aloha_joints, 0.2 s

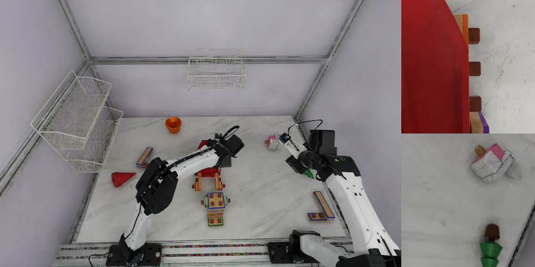R joints -4 62 62 -49 0 -45, 299 -321 231, 64 -3 -77, 51 -73 45, 55. L joints -50 121 100 -50 -23 -47, 361 -28 106, 49 0 -87, 0 -100 0, 3. Camera -127 62 878, 65 -1 -76, -2 -100 0
[-0.871, 2.108, 1.754, -0.866, -0.393, -0.816, 0.03, -0.065, 1.082, 1.080, -0.863, -0.005, -0.788, 0.59]

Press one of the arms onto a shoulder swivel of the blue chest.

[-0.871, 2.103, 1.746, -0.868, -0.398, -0.816, 0.00, -0.065, 1.082, 1.080, -0.863, -0.005, -0.788, 0.59]
